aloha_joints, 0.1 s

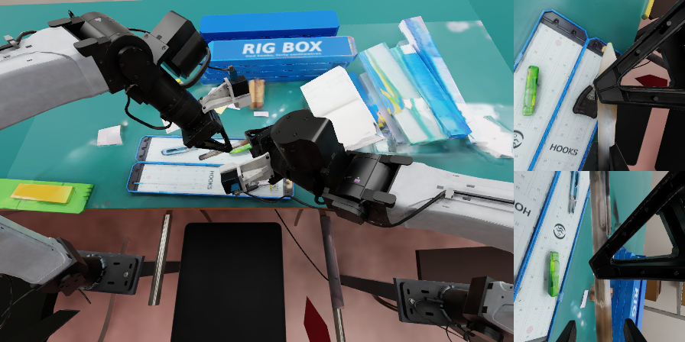R joints 61 103 69 3 12 -72, 281 41 158, 58 63 -51, 49 24 84, 39. L joints -36 106 92 -63 31 19, 268 95 159, -14 -54 -83, -83 -39 39, 10. Camera 55 1 551, 38 6 -92, 8 -100 -3
[-0.637, 1.848, 1.611, -1.091, 0.541, 0.331, 0.10, 1.068, 1.804, 1.205, 0.049, 0.207, -1.255, 0.42]

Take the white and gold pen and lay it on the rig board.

[-0.596, 1.794, 1.517, -1.090, 0.510, 0.416, 0.00, 1.091, 1.551, 1.044, -0.050, 0.219, -1.250, 0.42]
